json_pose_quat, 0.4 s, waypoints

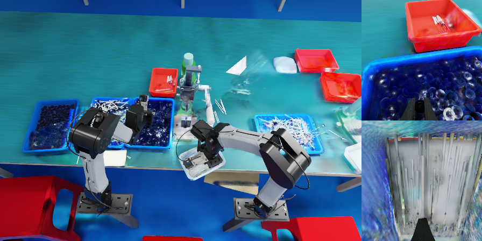R 182 -97 -5, -6 8 -100, 88 48 -1, 2. L 436 188 5, 86 -15 -48, -18 -98 -1, 12. Camera -165 14 904, 52 1 -85, 3 -100 1
{"right": {"position": [0.182, -0.097, -0.005], "rotation": [0.044, -0.509, -0.860, -0.018], "gripper": 0.002}, "left": {"position": [0.436, 0.188, 0.005], "rotation": [0.040, 0.858, -0.079, 0.506], "gripper": 0.012}}

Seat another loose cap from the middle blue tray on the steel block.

{"right": {"position": [0.180, -0.102, 0.017], "rotation": [0.048, -0.507, -0.860, -0.010], "gripper": 0.000}, "left": {"position": [0.436, 0.188, 0.014], "rotation": [0.040, 0.858, -0.078, 0.505], "gripper": 0.000}}
